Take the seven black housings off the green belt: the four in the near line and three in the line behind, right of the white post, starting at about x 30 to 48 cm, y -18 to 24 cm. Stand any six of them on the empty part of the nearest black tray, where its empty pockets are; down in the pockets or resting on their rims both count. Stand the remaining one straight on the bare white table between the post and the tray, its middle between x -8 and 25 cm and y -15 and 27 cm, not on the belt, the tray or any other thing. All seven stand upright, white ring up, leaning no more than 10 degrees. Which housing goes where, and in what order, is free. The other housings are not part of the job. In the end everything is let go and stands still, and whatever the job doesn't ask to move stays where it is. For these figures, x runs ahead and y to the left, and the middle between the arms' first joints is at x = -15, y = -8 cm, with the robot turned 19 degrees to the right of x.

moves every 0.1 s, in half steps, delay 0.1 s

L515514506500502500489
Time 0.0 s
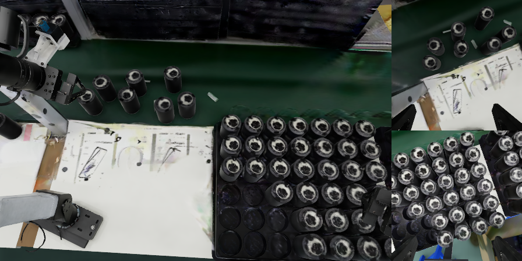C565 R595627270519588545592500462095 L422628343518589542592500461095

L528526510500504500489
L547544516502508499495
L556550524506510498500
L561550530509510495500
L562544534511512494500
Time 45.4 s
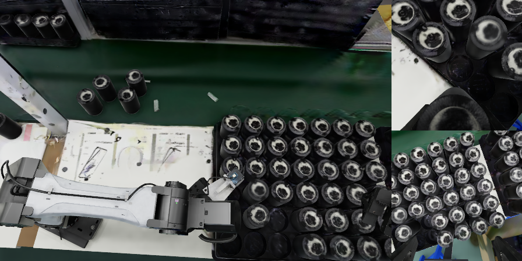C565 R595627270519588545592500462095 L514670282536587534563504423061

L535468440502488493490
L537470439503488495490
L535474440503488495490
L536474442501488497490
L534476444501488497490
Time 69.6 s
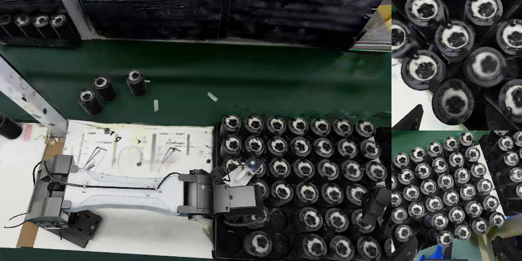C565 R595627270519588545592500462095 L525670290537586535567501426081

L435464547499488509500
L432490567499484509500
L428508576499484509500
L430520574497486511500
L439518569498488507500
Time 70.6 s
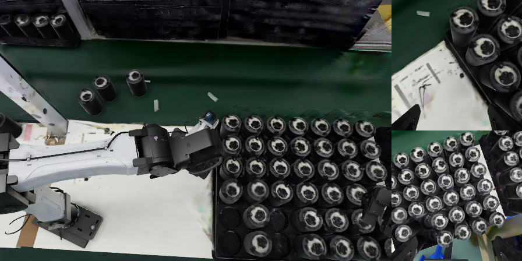C565 R595627270519588545592500462095 L499662317526587543582503443084

L451514563496488501500
L451512563496488499500
L451510563496488499500
L453510562496488499500
L453510562496488499500
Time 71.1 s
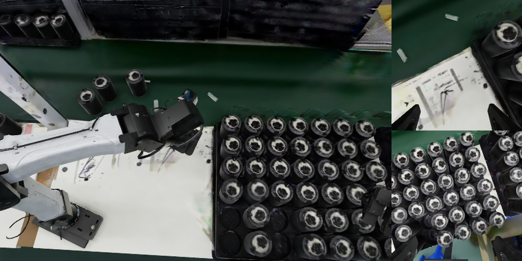C565 R595627270519588545592500462095 L489663330521587546588503453084

L453512562494488500500
L453514562494488500500
L454512564494488500500
L453514562496490499500
L453514562496490499500
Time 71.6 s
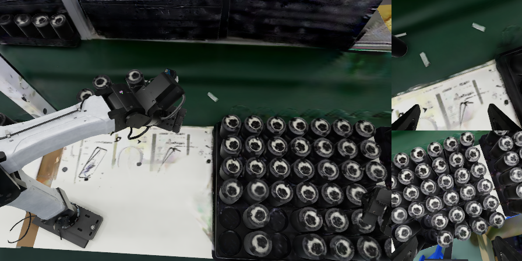C565 R595627270519588545592500462095 L476663345514587548594503466084

L454514564496490499500
L456516563496490499500
L457516567494490500500
L459518568494492500500
L463518573494492500500
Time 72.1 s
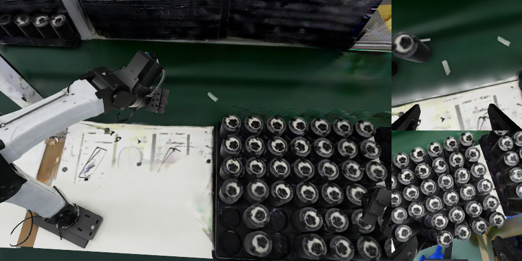C565 R595627270519588545592500462095 L465663357509587549597503476084

L465518573496494499500
L466518575495494497500
L466522575495496497500
L466526576495496497500
L482524554
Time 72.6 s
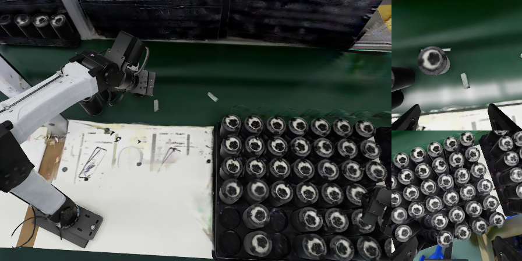C565 R595627270519588545592500462095 L453665372504587549599503486084

L489526548497502497500
L491528543
L489528548497502497500
L491526543
L497526537
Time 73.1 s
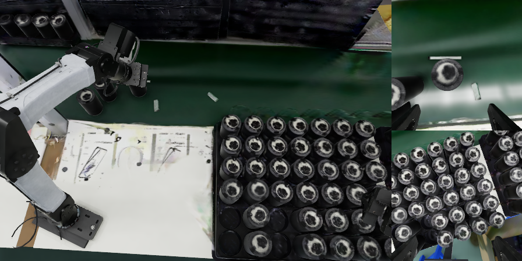C565 R595627270519588545592500462095 L447668379502587548599504489084

L502524531497504497500
L501526529497504497500
L501526527
L501526527497504497500
L501526527499504496500
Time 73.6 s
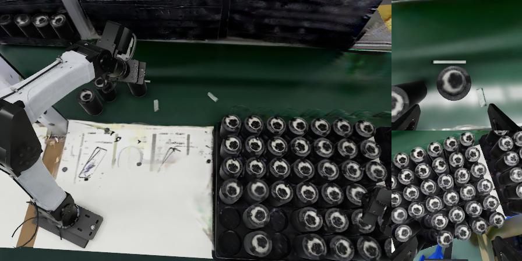C565 R595627270519588545592500462095 L446670382502587548599504489084

L501526527497504497500
L503526522496504495500
L506524517496504495500
L509520514497504497500
L509520514497504497500
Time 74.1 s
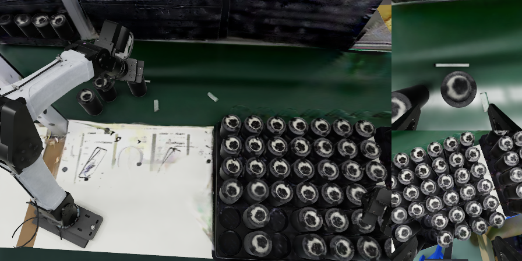C565 R595627270519588545592500462095 L444671384502587549599504489084

L508520512495504497500
L509520510495504497500
L507518508
L504508505
L502500506
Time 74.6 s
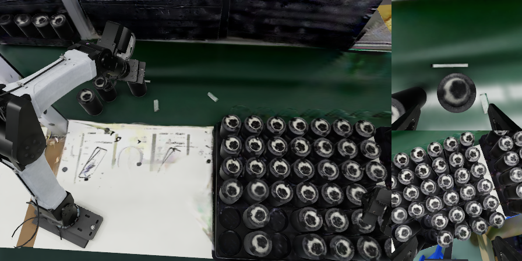C565 R595627270519588545592500462095 L445674385504588547599503487084

L502496506
hold
hold
L499504498
hold
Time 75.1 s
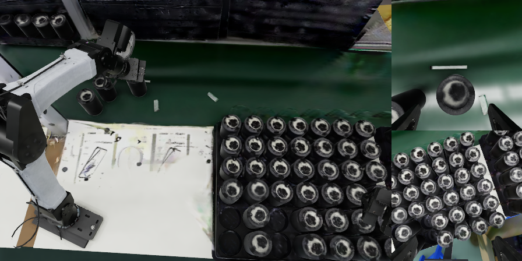C565 R595627270519588545592500462095 L445673386504588548599502487084

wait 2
L499526503500498500500
L496552508497496499500
L497578511
L496596512
L496580508
L498554507
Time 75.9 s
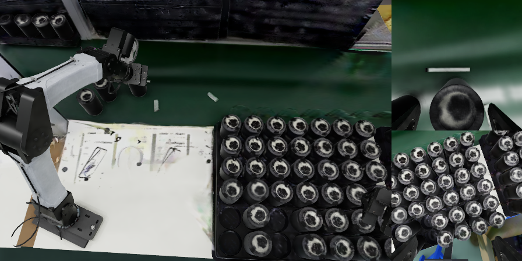C565 R595627270519588545592500462095 L445686389503589546599503488084

L499524504
L501512502
L499512496
L497514492
L496516489
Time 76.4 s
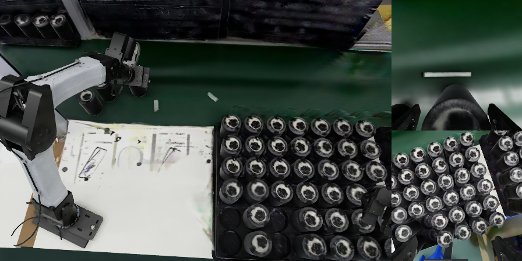C565 R595627270519588545592500462095 L446687390504587548599502488084

L496516487
L496514489496500501460
L498508494498500501460
L497502499500500500460
L497500499500500500460
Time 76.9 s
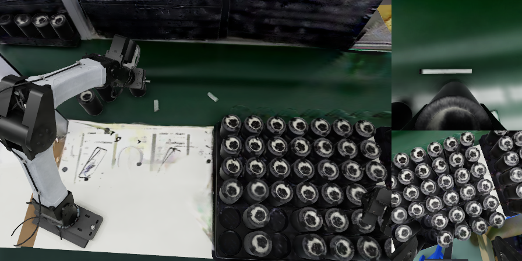C565 R595627270519588545592500462095 L445689389505588547599501487060

L497500499500500500460
L497500499500500500460
L497476486
L495452472
L493428460
L494404451
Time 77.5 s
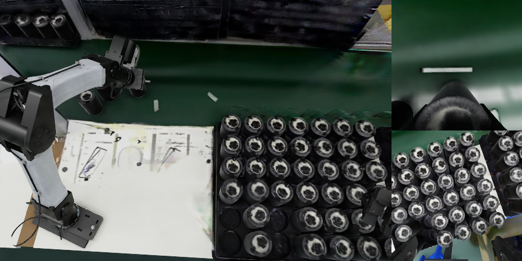C565 R595627270519588545592500462095 L445688387504589546599502487061

L504390448504502499490
L511388444506504498490
L524406431504508499490
L529424423502508499490
L534446417503508501490
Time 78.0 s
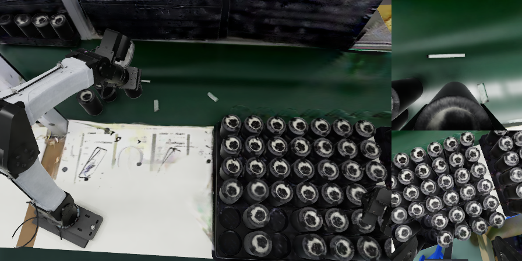C565 R595627270519588545592500462095 L446674378506589546599501484061

L537460416501508502490
L541468419503508501490
L543468425504508501490
L541468425504508499490
L541466427506508498490
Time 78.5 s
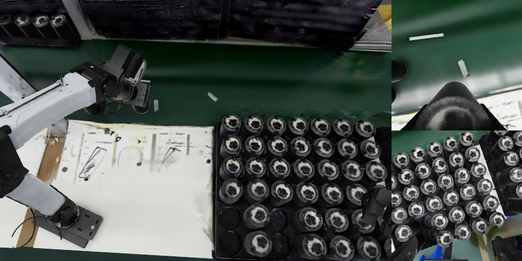C565 R595627270519588545592500462095 L456672360510590542596502474061

L541466427506508498490
L541468427506508498490
L539468428506508498490
L537470429506508498490
L537470429506510498490
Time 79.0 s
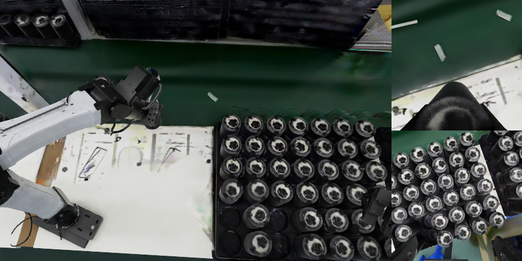C565 R595627270519588545592500462095 L466671346514590541593502465061

L537470429504510499490
L537472429504510499490
L537472429504510499490
L537472429506510498490
L536470429506510498490
